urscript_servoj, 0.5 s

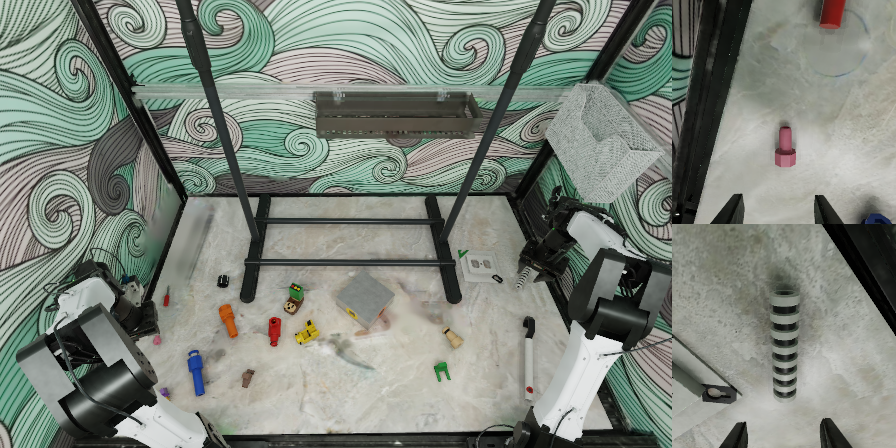R joints -20 128 106 -69 0 20, 405 -460 62, 0 1 -100, -66 -75 -1, 38. L joints 41 100 66 -52 1 19, 248 513 64, 6 3 -100, 36 -93 -1, 39. Camera -52 74 844, 63 -1 -78, -1 -100 1
servoj([-0.3546, 2.2418, 1.8444, -1.2040, -0.0032, 0.3404]) # right
rq_move(154) # right
servoj([0.7183, 1.7510, 1.1601, -0.9151, 0.0143, 0.3328]) # left
rq_move(152) # left

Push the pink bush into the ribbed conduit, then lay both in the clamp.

servoj([-0.3493, 2.2439, 1.7953, -1.1432, 0.0010, 0.3459]) # right
rq_move(152) # right
servoj([0.7143, 1.7773, 1.1305, -0.8660, 0.0140, 0.3315]) # left
rq_move(153) # left
